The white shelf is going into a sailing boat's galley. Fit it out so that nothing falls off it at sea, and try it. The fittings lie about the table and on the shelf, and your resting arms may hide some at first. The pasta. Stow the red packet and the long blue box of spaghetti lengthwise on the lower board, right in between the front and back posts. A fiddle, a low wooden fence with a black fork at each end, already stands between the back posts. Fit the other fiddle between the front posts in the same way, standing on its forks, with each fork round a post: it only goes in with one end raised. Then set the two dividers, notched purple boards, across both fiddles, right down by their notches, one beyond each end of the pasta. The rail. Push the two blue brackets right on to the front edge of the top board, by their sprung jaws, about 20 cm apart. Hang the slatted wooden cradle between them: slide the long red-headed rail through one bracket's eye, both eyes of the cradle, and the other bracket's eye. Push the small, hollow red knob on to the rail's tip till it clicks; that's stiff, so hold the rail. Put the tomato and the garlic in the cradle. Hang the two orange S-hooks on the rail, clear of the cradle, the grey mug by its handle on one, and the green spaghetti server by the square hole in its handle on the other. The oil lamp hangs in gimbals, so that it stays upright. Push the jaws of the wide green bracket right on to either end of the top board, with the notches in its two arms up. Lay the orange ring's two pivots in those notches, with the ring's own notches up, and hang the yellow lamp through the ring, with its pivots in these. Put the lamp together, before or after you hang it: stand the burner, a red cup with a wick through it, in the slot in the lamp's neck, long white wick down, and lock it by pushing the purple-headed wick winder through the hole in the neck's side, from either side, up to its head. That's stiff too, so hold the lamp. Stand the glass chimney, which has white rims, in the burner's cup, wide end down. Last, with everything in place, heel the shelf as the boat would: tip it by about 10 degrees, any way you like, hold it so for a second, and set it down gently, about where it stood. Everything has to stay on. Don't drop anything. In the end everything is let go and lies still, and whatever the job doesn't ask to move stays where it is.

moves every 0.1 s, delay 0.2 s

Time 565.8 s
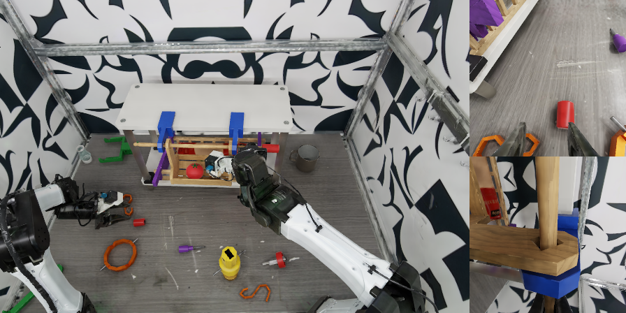C550 R509638376503526597501403526010 L410707363580554526523513403043

L513508483491500493500
L514509483491500493500
L514509484490500493500
L513507485490500492500
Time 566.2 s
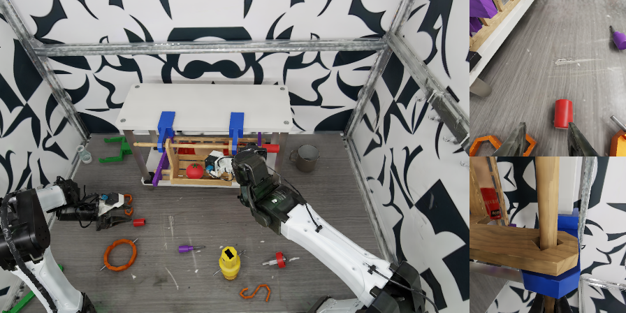C550 R509638376503526597501403526010 L411709363580554526523512403043

L513505484490500492500
L512504483490500492500
L512502483489500492500
L512502483489500492500
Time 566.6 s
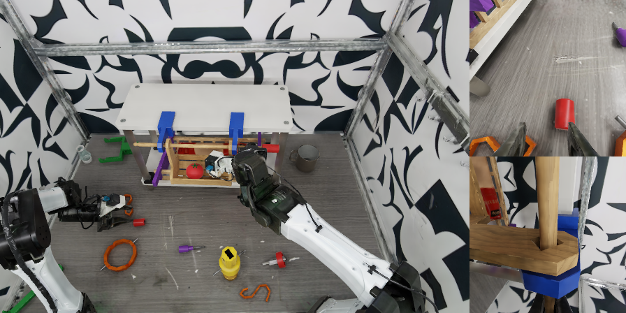C550 R509638376503526597501403526010 L411711363580554527523513404043

L512501483489500492500
L512501483490500492500
L512501483490501492500
L512501483490501492500
L512501483489501492500
L512501483489500492500
L512501483489500492500
L512501483490500492500
L512501483490501492500
L512501483489501492500
L512501483489501492500
L512500483489500492500
L512500483490500492500
L512500483490500492500
L512500483490501492500
L512500483490501492500
L512499483490500492500
L512500483489500492500
L512500483489500492500
L512500483490501492500
L512499483490501492500
L512499483490501492500
L512500483489500492500
L512500483489500492500
L512500483490500492500
L512500483490501492500
L512500483490501492500
L512500483490501492500
L512499483489500492500
L512500483489500492500
L511499484490500492500
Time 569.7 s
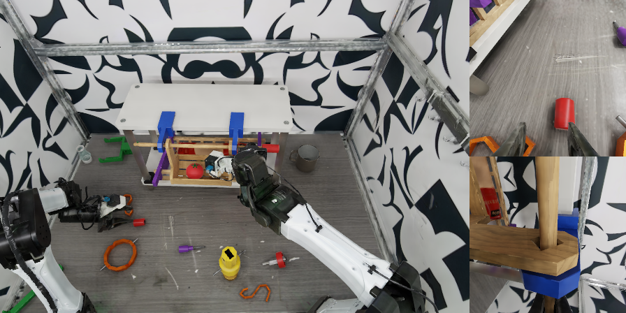C550 R509638376503526597501403526010 L411711363580554526523513404043

L511499484491500493500
L511499484491500493500
L511499485491500493500
L510499486491500493500
L510498486491500493500
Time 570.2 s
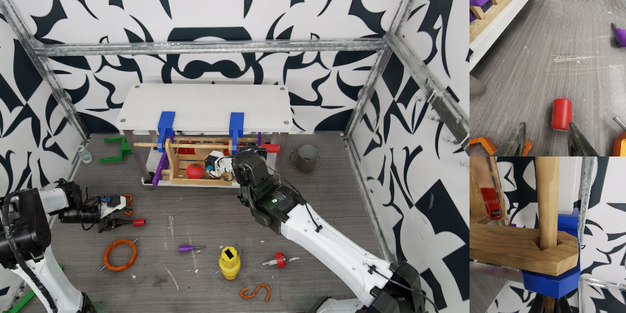C550 R509638376503526597501403526010 L411712362580554526523512403043

L510498486491500493500
L510498486491500493500
L510498486491500493500
L510498486491500493500
L509498487492500493500
L507499489493500494500
L505499492495500496500
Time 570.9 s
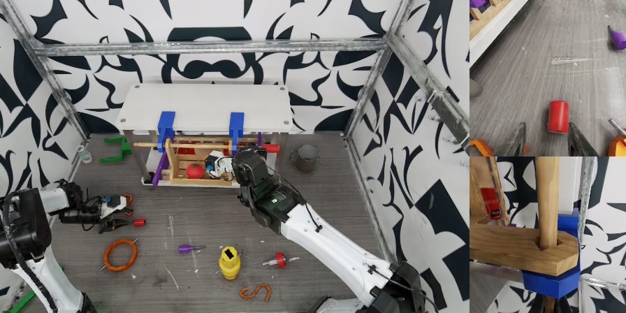C550 R509638376503526597501403526010 L413711361582553524523507403043

L504499495497500497500
L503499496
L503499496
L502500496
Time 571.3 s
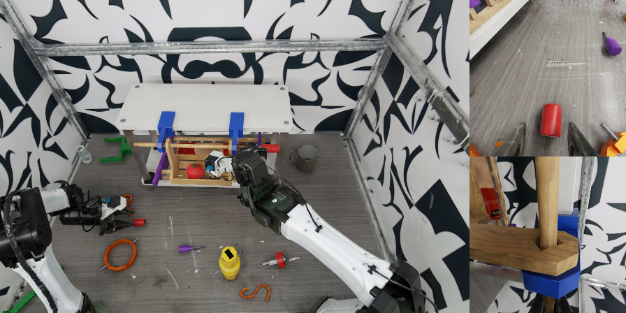C550 R509638376503526597501403526010 L413711360583552523524505403043

L502500496
L502500496
L502500496
L502500496
L502500496
L501500497
hold
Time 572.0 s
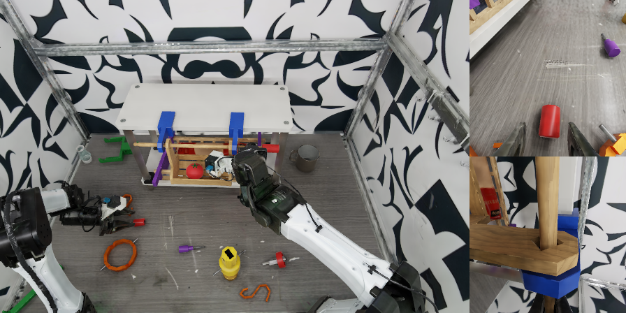C550 R509638376503526597501403526010 L414711359583551522524503403043

hold
hold
L499500504503501502500
L498501508506501503500
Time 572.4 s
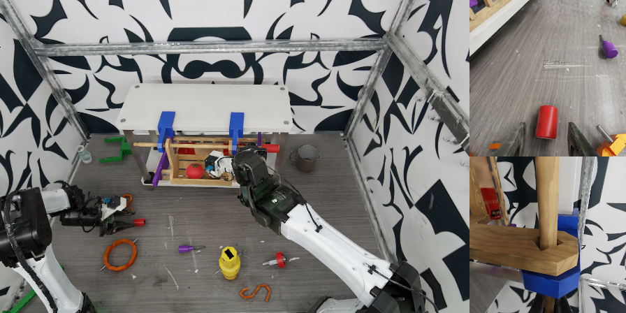C550 R509638376503526597501403526010 L414711359583551522524502403043

L500505509507501503500
L502509510507501503500
L504512508505500502500
L505513508503500501500
L503512508
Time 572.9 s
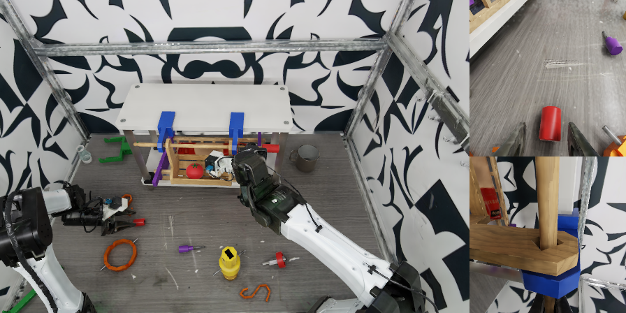C550 R509638376503526597501403526010 L415713360583551522522507403043

L501510508
L500509506
L499509506
L500506503500499500500
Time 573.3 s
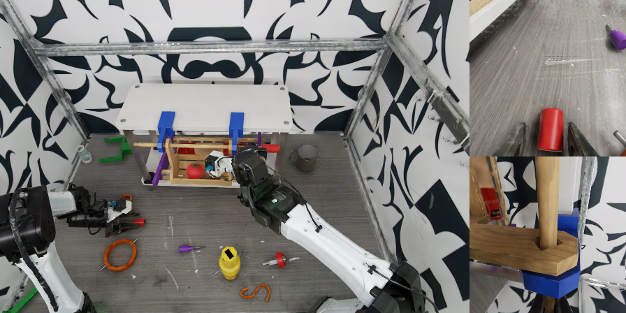C550 R509638376503526597501403526010 L416717361583551522522507403043

L500503499498498499500
L501500496496498499500
L501499496496499499500
L499498499497499500500
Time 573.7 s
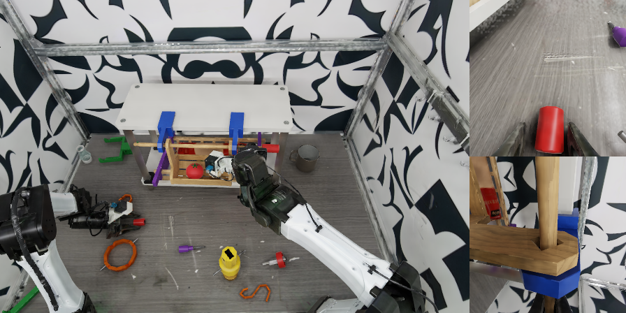C550 R509638376503526597501403526010 L416719360584550522522505403043

L499498501
L498499502
L498499503
L498499503
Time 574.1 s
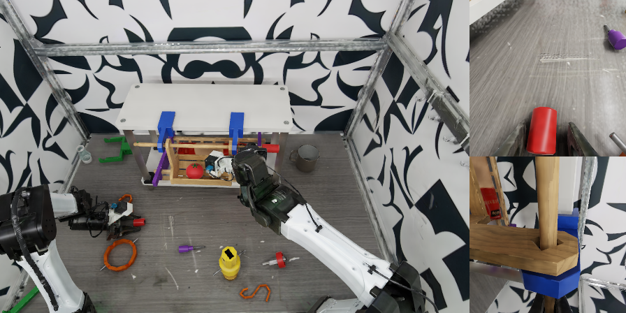C550 R509638376503526597501403526010 L417719359584550521523503403043

L498499503
L498499503
L498499503
L498499503
L498499503
L498499503
L498499503
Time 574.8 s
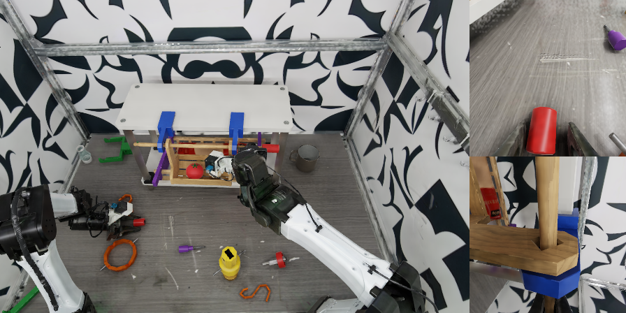C550 R509638376503526597501403526010 L417719359584550521523502403043

L498499502
hold
hold
hold
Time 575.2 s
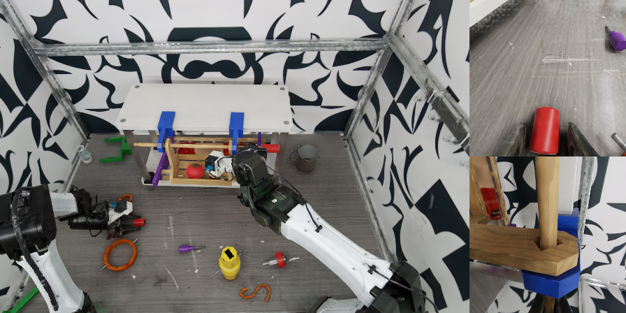C550 R509638376503526597501403526010 L417718359584550521523502403043

L500500500501500501460
L500500500501500501460
L500500500501500501477
L499500501501500501477
L499500500501500501477
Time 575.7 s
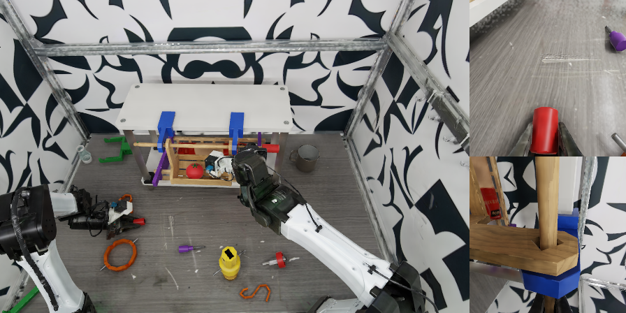C550 R509638376503526597501403526010 L417718359584550521523502403024

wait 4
L504484501502500501490
L508469502503500501490
L511454504507501501490
L512448504510502500490
L508455504514502500490
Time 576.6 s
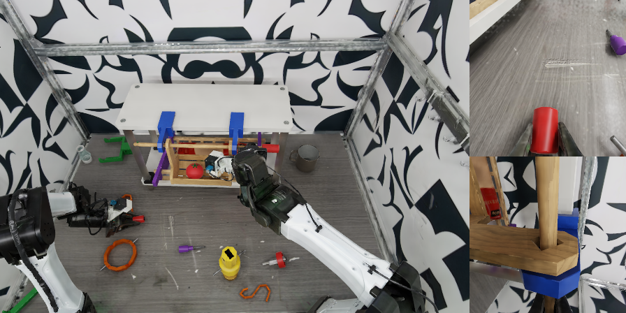C550 R509638376503526597501403526010 L418711361583551524523508403024

L504461506518503500490
L502463508522504500490
L502463509525505499490
L502462510527505499490
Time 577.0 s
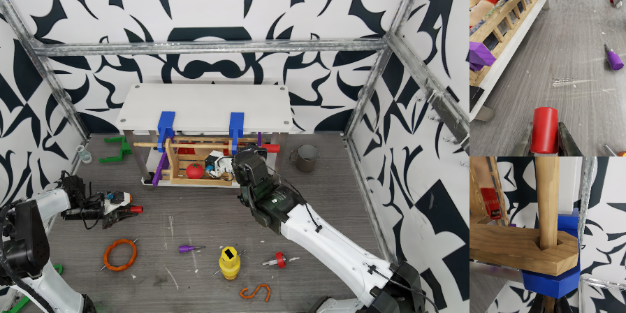C550 R509638376503526597501403526010 L419699362581550530521523405024

L502460510529505499490
L502460509530506500490
L501461509530506500490
L500461509530506500490
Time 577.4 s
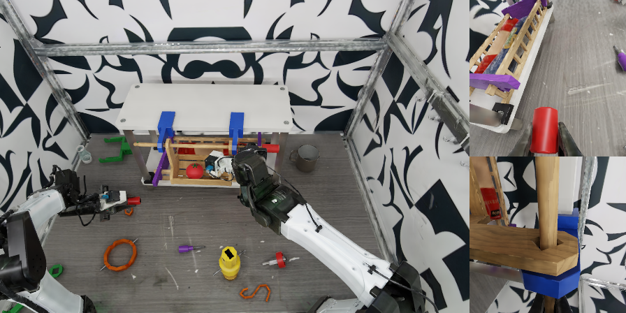C550 R509638376503526597501403526010 L419689365582543538516546413024

L500461509530506500490
L500460508531506500490
L500459508531506501490
L499459508531506501490
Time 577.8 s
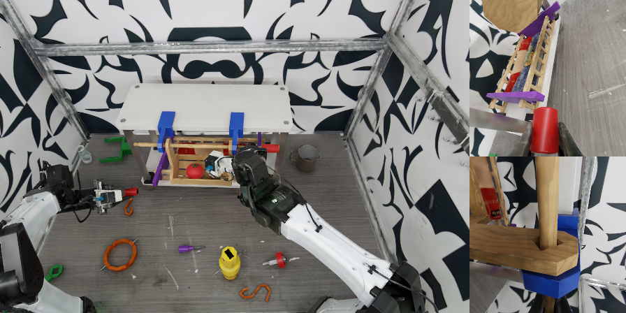C550 R509638376503526597501403526010 L419679368583535544511567426024

L499459508531506501490
L499459508531506501490
L499459507532506502490
L499458506532506502490
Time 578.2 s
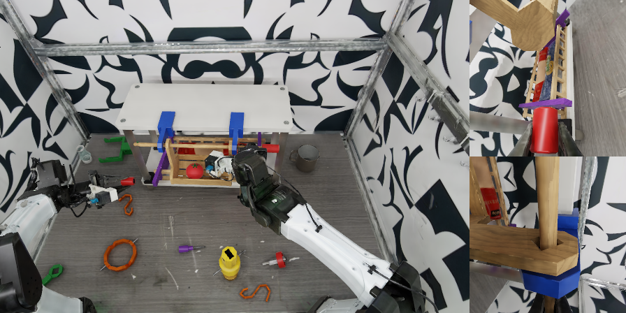C550 R509638376503526597501403526010 L419669370584524549507584446024

L499457506531506502490
L498457506531506502490
L498457505531506502490
L498457505531505503490
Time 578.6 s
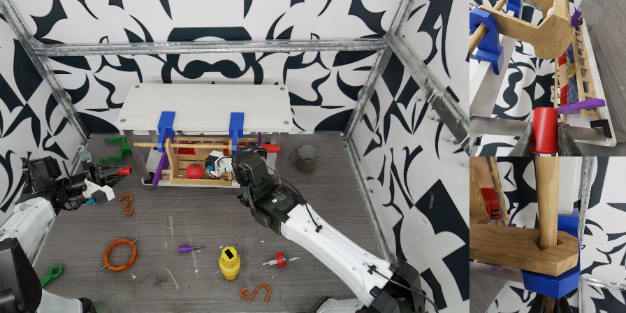C550 R509638376503526597501403526010 L419658373586512550503596471024

L498458505530505503490
L498460506530505503490
L497463507529504503490
L504467505526503503490
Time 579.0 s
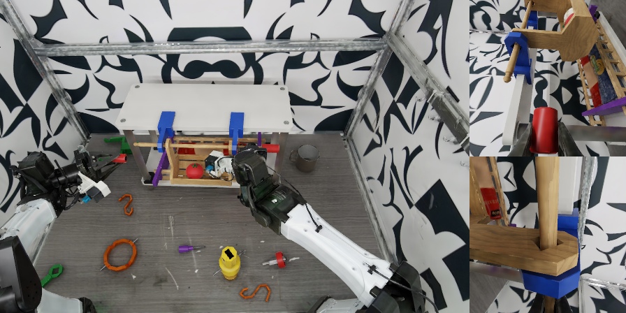C550 R509638376503526597501403526010 L418647375589500547501600499024

L510466502524502503490
L513470499518500502490
L513479501512499501490
L510488503506498499490
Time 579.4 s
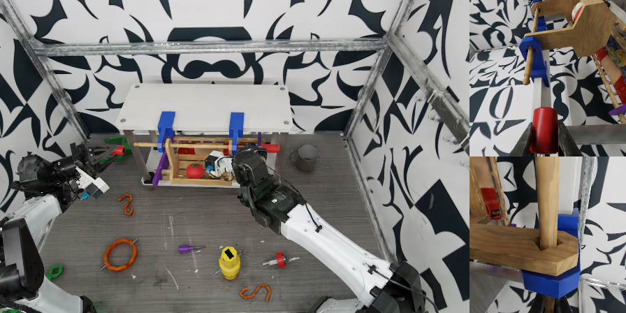C550 R509638376503526597501403526010 L420640375591494541498598520024

L508488504506496499490
L507488504505496499490
L505488504505495499490
L502490505504495498490
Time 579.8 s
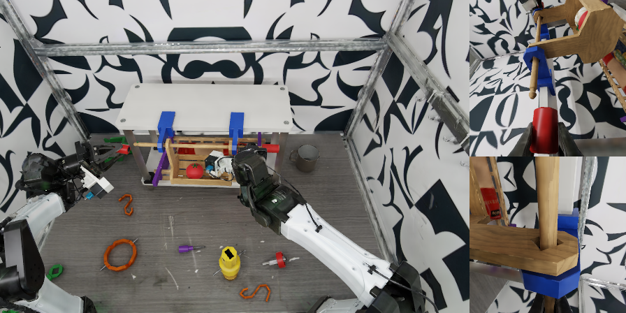C550 R509638376503526597501403526010 L424640375592493539498598521024

L500491506504495498490
L499492505504495498490
L499493505504496499490
L499493505504496499490
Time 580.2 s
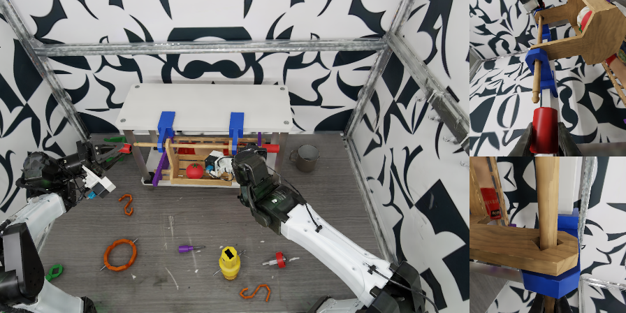C550 R509638376503526597501403526010 L425639375592493540498598522024

L499493504503496499490
L500493504503496499490
L500493504503496498490
L500492504504496499490
